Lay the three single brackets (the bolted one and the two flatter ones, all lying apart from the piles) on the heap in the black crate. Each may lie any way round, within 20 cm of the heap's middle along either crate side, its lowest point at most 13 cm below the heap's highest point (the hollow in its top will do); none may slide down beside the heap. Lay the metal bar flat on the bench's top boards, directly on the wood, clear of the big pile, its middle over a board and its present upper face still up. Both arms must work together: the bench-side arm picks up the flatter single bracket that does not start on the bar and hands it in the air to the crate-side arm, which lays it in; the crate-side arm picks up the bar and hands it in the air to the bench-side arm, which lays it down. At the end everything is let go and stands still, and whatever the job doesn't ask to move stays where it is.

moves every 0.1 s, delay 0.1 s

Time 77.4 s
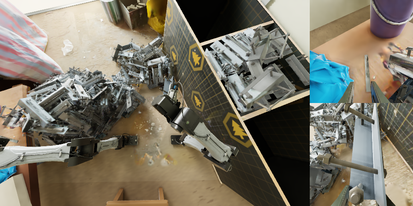C575 R522638296494574567597520487040 L322628235418555516525508597027

R532420525518493506490 L498504500
R529427521519492503490 L498504500
R527432517519492501490 L498504500
R524437514519492499490 L498504500
R522439512520493498490 L498504500
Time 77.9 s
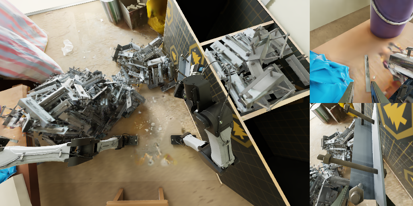C575 R537613308492560579596526490040 L322628235418555516525508597027

R522441510520494497490 L498504500
R524442508521495496490 L499502500
R528443508521497494490
R530445507520498492490
R533450507518499490490
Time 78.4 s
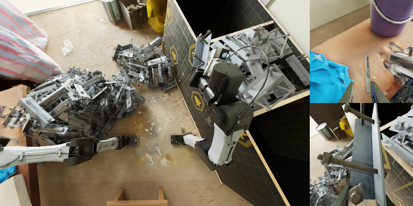C575 R551598316499545589597521490040 L321629235418556516525508597027

R535455508516500489490
R535463506513501489490
R534468506511502489490
R532473504510502490490
R530475503509502491490
